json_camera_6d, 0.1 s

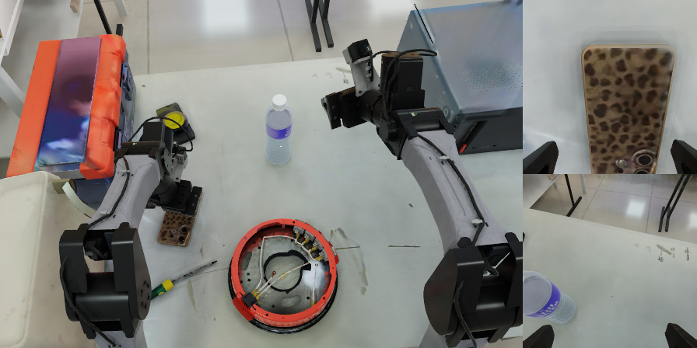R 171 -161 810, -31 -37 88, 92 -34 18, 91. L -202 74 916, 1 42 91, 99 15 -8, 91. Camera 877, -2 -49 -87
{"right": {"position": [0.171, -0.161, 0.810], "rotation": [-0.228, -0.866, -0.446, 0.924, -0.337, 0.180], "gripper": 0.091}, "left": {"position": [-0.202, 0.074, 0.916], "rotation": [0.172, -0.897, 0.407, 0.985, 0.151, -0.083], "gripper": 0.091}}

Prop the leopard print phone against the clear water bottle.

{"right": {"position": [0.171, -0.161, 0.810], "rotation": [-0.228, -0.866, -0.446, 0.924, -0.337, 0.180], "gripper": 0.092}, "left": {"position": [-0.196, 0.072, 0.917], "rotation": [0.183, -0.891, 0.415, 0.983, 0.156, -0.097], "gripper": 0.092}}
